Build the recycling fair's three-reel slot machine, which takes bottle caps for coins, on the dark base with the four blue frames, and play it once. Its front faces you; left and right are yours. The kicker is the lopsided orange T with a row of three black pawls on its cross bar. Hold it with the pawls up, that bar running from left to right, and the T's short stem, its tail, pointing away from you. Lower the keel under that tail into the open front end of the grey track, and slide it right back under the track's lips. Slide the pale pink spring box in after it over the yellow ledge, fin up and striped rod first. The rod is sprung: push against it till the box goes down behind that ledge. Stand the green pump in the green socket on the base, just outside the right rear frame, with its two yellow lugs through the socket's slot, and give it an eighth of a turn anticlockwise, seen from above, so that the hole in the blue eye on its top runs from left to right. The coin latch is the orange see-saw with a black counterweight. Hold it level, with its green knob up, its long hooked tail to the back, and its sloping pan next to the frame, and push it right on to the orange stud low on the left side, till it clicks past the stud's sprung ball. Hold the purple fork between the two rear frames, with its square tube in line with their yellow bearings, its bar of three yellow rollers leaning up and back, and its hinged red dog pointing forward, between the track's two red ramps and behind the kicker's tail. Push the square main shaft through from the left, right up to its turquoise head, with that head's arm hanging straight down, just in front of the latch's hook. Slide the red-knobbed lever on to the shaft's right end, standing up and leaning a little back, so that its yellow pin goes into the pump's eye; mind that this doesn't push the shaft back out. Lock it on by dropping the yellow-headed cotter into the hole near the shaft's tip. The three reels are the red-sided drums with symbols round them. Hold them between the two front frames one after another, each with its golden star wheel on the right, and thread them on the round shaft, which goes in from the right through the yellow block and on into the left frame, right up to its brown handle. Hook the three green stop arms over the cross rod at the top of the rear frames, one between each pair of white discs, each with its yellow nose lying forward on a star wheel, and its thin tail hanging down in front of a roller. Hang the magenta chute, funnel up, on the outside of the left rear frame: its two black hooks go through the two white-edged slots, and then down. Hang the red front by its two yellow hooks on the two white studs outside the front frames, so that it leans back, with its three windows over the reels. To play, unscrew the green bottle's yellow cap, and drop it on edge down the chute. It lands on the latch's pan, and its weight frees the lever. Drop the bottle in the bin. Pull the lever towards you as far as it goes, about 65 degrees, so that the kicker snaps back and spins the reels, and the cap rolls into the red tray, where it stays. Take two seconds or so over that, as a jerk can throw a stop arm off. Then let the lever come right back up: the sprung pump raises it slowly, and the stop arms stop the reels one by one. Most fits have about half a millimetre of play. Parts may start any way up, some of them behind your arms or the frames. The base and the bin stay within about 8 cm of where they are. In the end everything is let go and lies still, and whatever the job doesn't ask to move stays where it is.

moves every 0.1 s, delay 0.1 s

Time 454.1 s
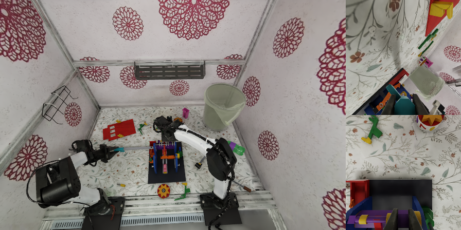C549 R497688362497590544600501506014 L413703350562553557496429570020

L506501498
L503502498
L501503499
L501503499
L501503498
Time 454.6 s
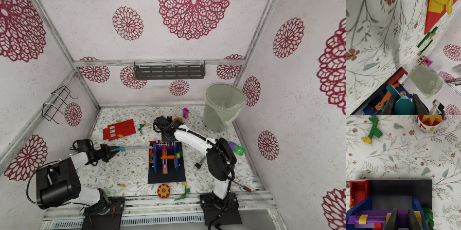C549 R497688362497590544600501506014 L415702351562553558496428570020

L501503498
L500502500
L500503500
L500503500
L500502499
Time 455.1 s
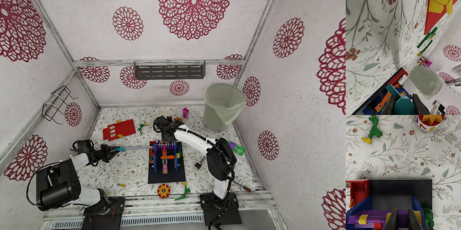C549 R497688362497590544600501506014 L415702350561553559496428569020

hold
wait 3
L498500500500499501490
L497500500
L497500500
hold
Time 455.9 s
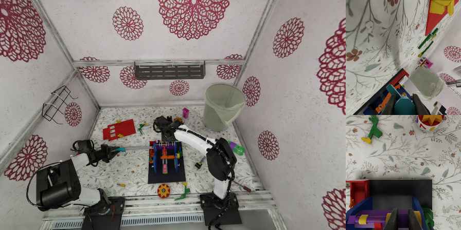C549 R497688362497590544600501506014 L415703350561554559496428570020

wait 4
L500500500
L502500500501500500490
L504500500
L506500500
L507499502
L508498503
L509498503
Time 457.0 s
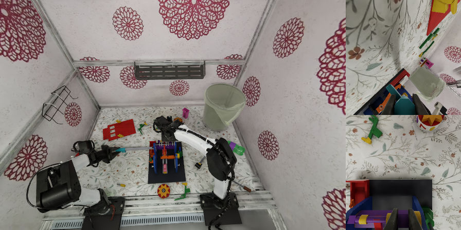C549 R497688362497590544600501506014 L416703350560554559496428570020

L509499502
L509499502
L510500502
L508500502501501500490
L509499502
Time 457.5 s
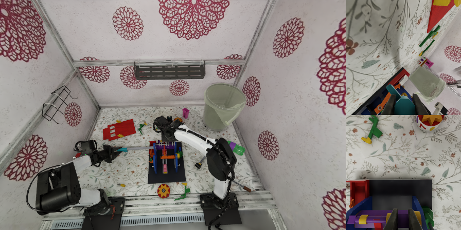C549 R497688362497590544600501506014 L419703350560554559496429570020

L510499501
L509499501
L509499501
L510500501
L509500501501502499490
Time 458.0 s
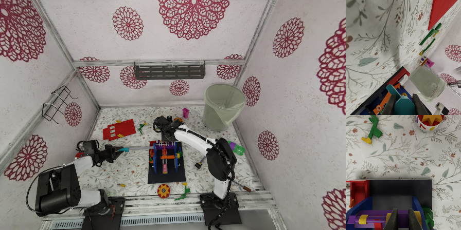C549 R497688362497590544600501506014 L422703350560554559496429570020

L510499501
L511499501
L511499501
L508499500
L506499500
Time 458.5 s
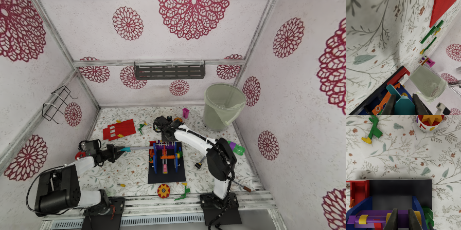C549 R497688362497590544600501506014 L424703350560554558496429570020

L505499500
L505499500
L504499500
L504499500
L503499500
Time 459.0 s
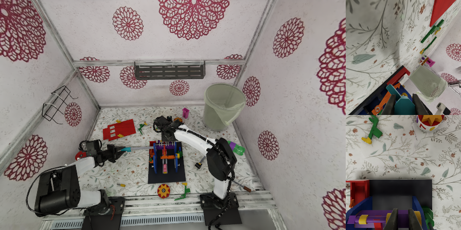C549 R497688362497590544600501506014 L424703351560554559496429570020

L502499500
hold
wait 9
R500500500499500500515
R500500500499500500515
R499500500499500500513
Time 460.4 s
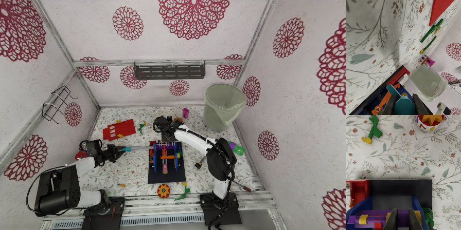C549 R497688362497590544600501506021 L425703351560554559496428570020

hold
hold
R501502499
R502503498
R501503498
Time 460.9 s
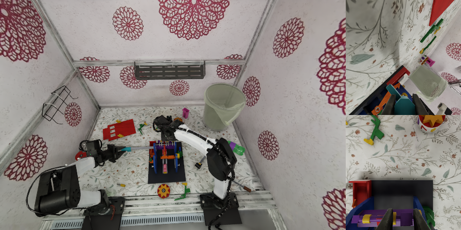C549 R496687362496589544600501506027 L425703351560554559496428570020

R501503499
R501502500
R500502500
hold
R500502500
R500502500
hold
R500502500
R500502501
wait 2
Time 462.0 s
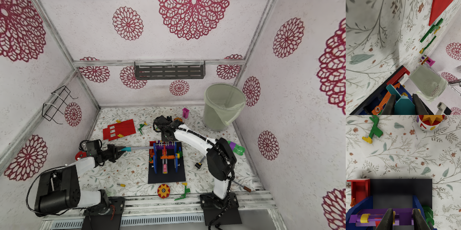C549 R497688362497590544600501506027 L425703351560554559497428569020

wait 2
L501500500501500499490
L502500500502500500490
L503500501505501500490
L505500502507502500490
L510500502506502501490
L513500501505502501490
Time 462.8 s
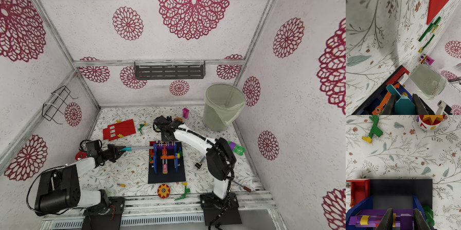C549 R497688362497590544600501506027 L425702351561551560498425566020

L511501500503502501490
L511502499
L513502498
L516502498500501500490
L516503497
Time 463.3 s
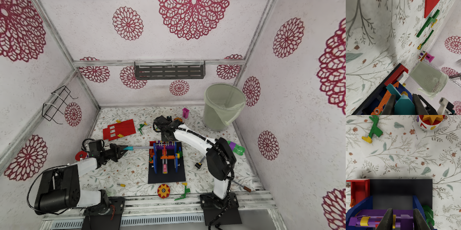C549 R497688362497590544600501506027 L428702352563550560499423564020

L517502497
L516502497500500500490
L515502497500500499490
L500500500
L500500500
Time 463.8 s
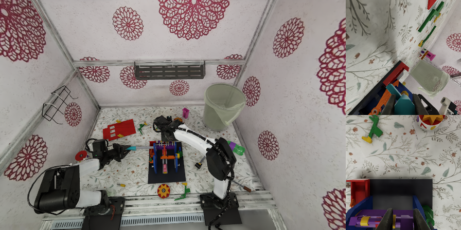C549 R497688362497590544600501506027 L433702352564549559499424565020

hold
hold
hold
L500501498496497500514
L500503496491493500513
L500503496492493500512
